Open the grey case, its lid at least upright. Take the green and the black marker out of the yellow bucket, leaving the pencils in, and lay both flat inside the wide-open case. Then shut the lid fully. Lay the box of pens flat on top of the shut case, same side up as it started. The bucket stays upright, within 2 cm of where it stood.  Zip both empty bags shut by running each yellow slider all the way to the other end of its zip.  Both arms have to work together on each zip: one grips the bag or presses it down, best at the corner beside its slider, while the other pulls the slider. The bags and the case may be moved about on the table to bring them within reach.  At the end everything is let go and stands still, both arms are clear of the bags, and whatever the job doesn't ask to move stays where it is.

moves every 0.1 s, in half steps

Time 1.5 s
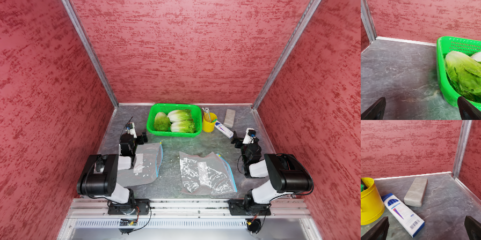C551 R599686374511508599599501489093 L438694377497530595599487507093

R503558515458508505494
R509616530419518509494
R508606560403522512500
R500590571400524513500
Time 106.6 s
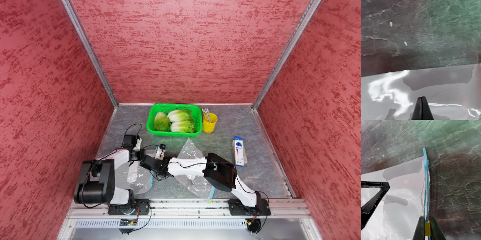C551 R467714338469577556592540497008 L444721348512592539599485505000

R515472407495496496494 L501520476491502498500
R514474422495496496494 L501518476490502500500
R516472413495496496494 L500520474492502501500
R515472407495496496494 L500520474492502501500
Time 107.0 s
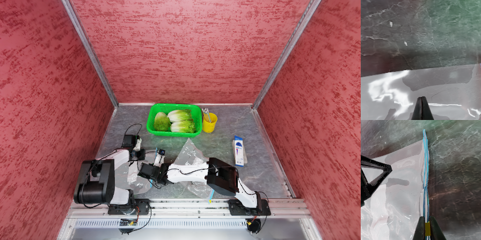C551 R467712328469577556592539496008 L444721348512592539599485505000

R515474423495496496494 L500520474490502500500
R515472417495494496494 L501520476490502500500
R513472419495494496494 L501520476490502500500
R514474427495494496494 L501520476490502500500
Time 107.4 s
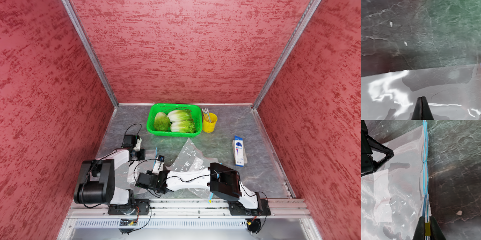C551 R467710318470577556592539496007 L444721348512592539599485505000

R513474429495494496494 L501520476490502500500
R511474435495492496494 L501520476490502500500
R510474439495492496494 L501520476490502500500
R511476445495492496494 L501520476490502500500
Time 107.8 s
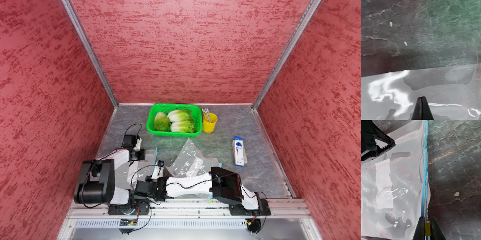C551 R467708312469577556592539496007 L444721348512592539599485505000

R507476449495490496494 L501520476490502500500
R505476455495490496494 L501520476490502500500
R504476457495490496494 L501520476490502500500
R502476458497488498494 L501520476490502500500
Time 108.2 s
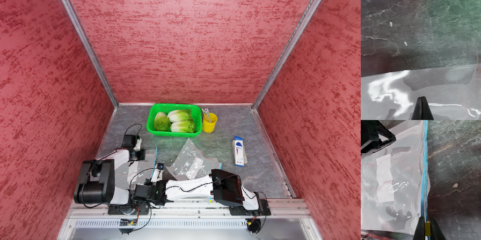C551 R467708308469577556592539496007 L444721348512592539599485505000

R501476457497488498494 L501518476490502500500
R498476460496488499494 L501520476490502500500
R499478463496488499494 L501520476490502500500
R499478469496488499494 L501520476490502500500
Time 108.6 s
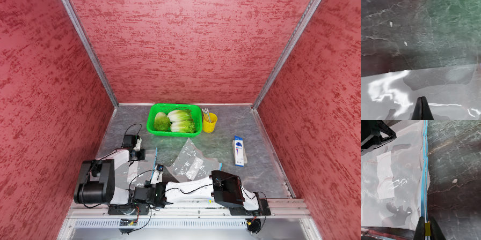C551 R467707306470577556592539497007 L444721348512592539599485505000

R500480472496488499494 L501518476492502501500
R500478472496488499494 L501520476490502500500
R500480472496488499494 L501520476490502500500
R498480473496488499494 L501520476490502500500
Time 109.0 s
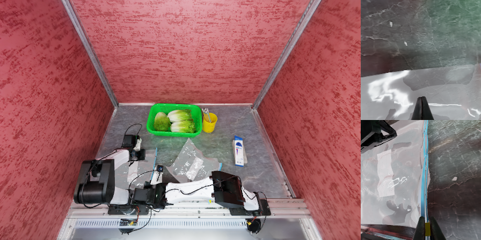C551 R467707305469577556592538498007 L444721348512592539599485505000

R498482480496490499494 L501520476490502500500
R497484488497492500494 L501518476490502500500
R496484489499492502494 L501518476490502500500
R496486489499494502494 L501518476493502499500
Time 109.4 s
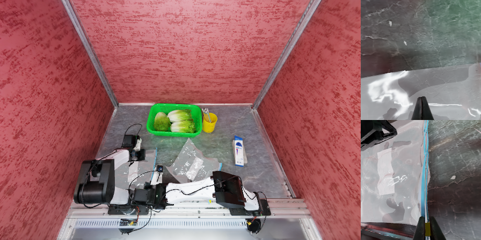C551 R468707305469578555593537499007 L444721348512592538599485505000

R495486491498494503494 L501518476493502499500
R495486491498494503494 L501518476492502501500
R498494496499500502538 L501518476492502501540
R502502501500504500538 L501518476493502499540
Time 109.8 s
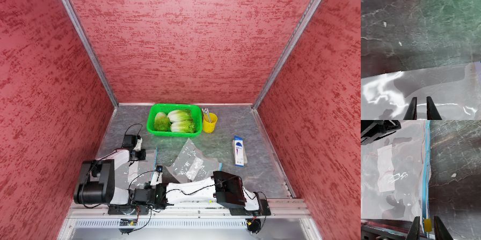C551 R467706302468579552593537502031 L446721348516591539598482502025

R506504505501506498526 L491522475490500503530
R516512528504512495500 L473526473488494511506
R525486533505514494500 L474502459481494511500
R530460529505514494500 L472480445473494512500
